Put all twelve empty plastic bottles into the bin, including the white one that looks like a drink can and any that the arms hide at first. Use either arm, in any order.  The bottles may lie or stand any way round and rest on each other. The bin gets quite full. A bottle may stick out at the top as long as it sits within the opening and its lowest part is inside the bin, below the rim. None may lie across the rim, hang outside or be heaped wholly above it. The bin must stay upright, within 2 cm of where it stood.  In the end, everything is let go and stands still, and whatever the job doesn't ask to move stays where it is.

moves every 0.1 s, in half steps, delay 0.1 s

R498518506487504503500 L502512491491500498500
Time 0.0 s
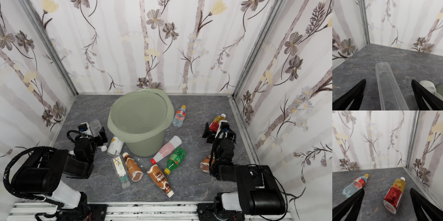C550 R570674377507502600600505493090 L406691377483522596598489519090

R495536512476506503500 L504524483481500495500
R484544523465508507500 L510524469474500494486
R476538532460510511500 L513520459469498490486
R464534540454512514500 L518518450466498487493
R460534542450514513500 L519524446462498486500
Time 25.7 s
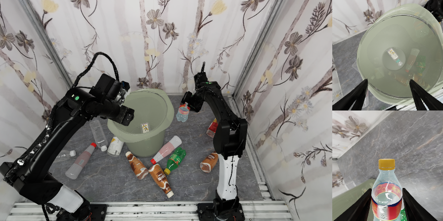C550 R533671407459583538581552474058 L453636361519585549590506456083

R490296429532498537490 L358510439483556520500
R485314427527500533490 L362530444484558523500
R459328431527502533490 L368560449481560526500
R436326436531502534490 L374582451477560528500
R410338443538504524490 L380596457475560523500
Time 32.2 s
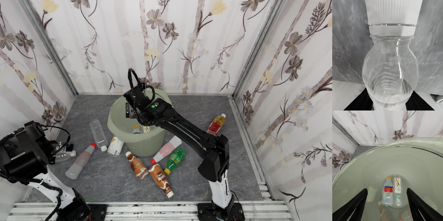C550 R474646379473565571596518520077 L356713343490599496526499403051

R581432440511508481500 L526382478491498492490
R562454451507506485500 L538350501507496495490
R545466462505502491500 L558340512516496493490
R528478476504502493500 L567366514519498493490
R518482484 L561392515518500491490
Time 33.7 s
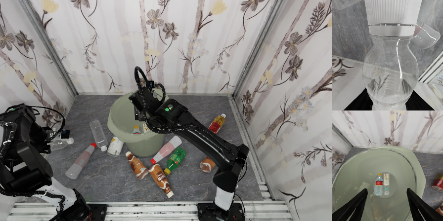C550 R486636369481563575598508517077 L365682345493600504527506404051

hold
hold
hold
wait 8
R514504486494504500500 L526486503504498493490
R529506472490508502500 L553470505509498486490
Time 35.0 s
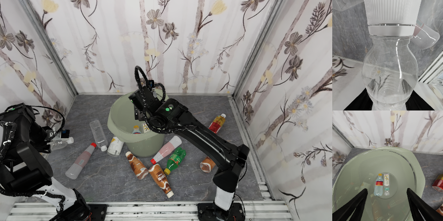C550 R486635369481563575598509517077 L366682346494600504527506404051

R551504449483514504507 L589440509517498480490
R569500430479520509507 L613410511525496477490
R588506407474528512500 L629382514532494475490
R600518393470536514500 L638374516535494474490
R601542389466540519500 L639378518533494473490
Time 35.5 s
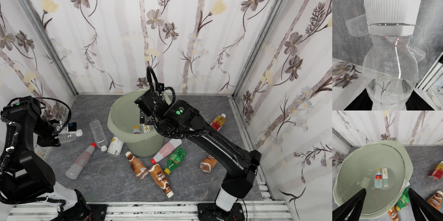C550 R497633356484568571598517507083 L385667350505598519526517405051

R598562389464546522500 L639384518532494472490
R588600404459548515500 L635386519532492472490
R574628418457550511500 L634388518532490472490
R548656443456550505500 L635386522533490473490
R527670462458550504500 L636386525536492473490
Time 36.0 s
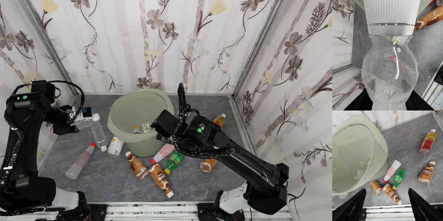C550 R514648338495580559594523477083 L413646356517591537526532409051

R510674479460550501500 L635386532536492473490
R502674494463552500500 L630388538537490474490
R497664503467548493500 L629394548537490474490
R498656506468542489500 L627406560536488476490
R499622504475532487500 L629432567529490475490
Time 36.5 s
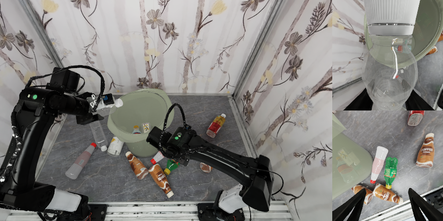C550 R515678337512590541585512449083 L443627359533580551527544414051

R506596502478526486500 L632444569526492475490
R512562495483518489500 L621480570515492479490
R516540490486512491500 L610508571507492482490
R520528485488508493500 L583544569496492489490
R520526485488506493500 L565562565491494495490
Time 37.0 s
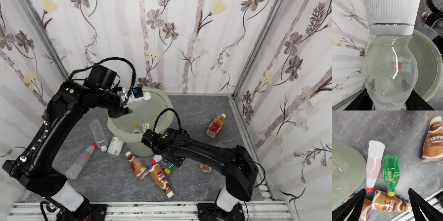C550 R513687339517592536581508441083 L468632368539578548528540413051

R520526485488506493500 L535574558487494503490
R521526484488506493500 L514586548484496510490
R520524485489506491500 L494594542484498516490
R516518490491504492500 L481600539483498520490
R509510492495502493500 L476606535487498525490
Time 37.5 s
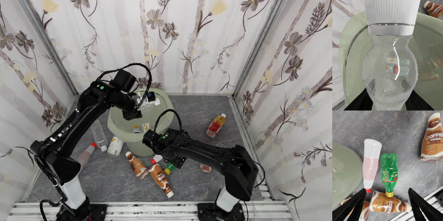C550 R515689338520593532579504439083 L472651375532588535527527408051

R507504495 L473608535490498531490
R505502497 L478614529491500532490
R504500498 L483612530494502532490
L487608528497502526490
L492602528499502523490
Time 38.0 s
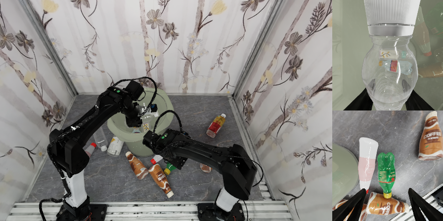C550 R516690337521593531579502439083 L468674377514597522523518404051

L498586522501504517490
L500574521503504513490
L497554516505504507490
L494542513506502505490
L495524512506502505490
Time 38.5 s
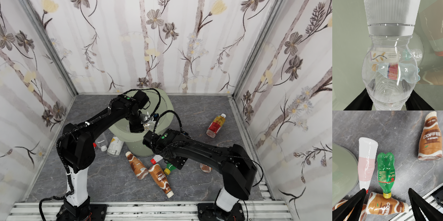C550 R516690337522593531579502439083 L467690377507598517520515403051

L496510515507502504490
L498504514509502502490
L497504513507502504490
L495504512506502502490
L495504509506502502490
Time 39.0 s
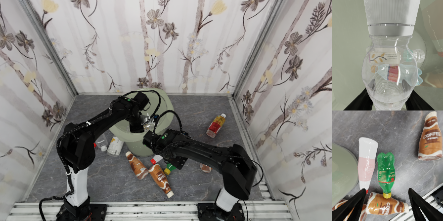C550 R516690337522593531579502439083 L467690378507598518520516403051

L496504507
L496502505
L498498506
L497496503
hold
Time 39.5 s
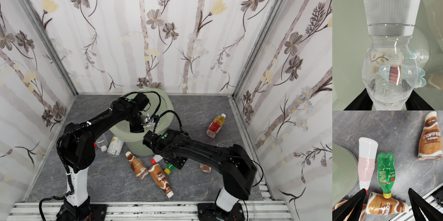C550 R516690337522593531579502439083 L467691379506598520519519404051

hold
hold
L500496500
L501496498
L501496498
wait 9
R487506494485492518500 L500496500500500500518
R475514489469484537500 L500496500500500500518
R476528498462484554500 L500498500500500500516
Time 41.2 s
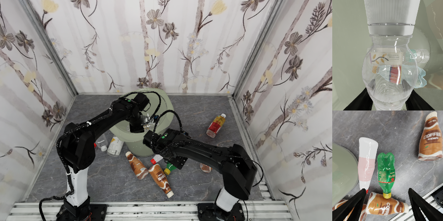C550 R516691337518595527580502439083 L467691379506598520519518404068

R478536508462484567500
R480562512474488556500 L498488496499500502500
R473584514484490544500 L495478493
R465590504491490529500 L499454492500496494500
R462586502493490520500 L505432491504492485500
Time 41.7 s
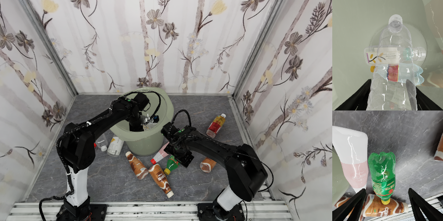C550 R519704338496599510578509438083 L467689378505598519519517403068

R469568500494492513500 L513408490508486472500
R477552496494494510500 L525396489511482462500
R480530496497496510500 L530392499511478459500
R481518497497496510500 L529398509509474461500
R483512496496496507460 L521400515507474467500
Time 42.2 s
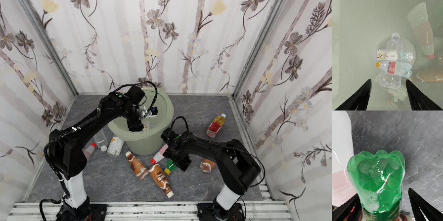C550 R518712339494599509579510439083 L470670377520594528531521407068

R485512496496496507460 L509404511503474474500
R487512494495496506460 L488404498504476477500
R490510494495496506460 L472404487505476478500
R490510494495496506460 L453418466501476480500
R490510494495498506460 L446418452501476477500
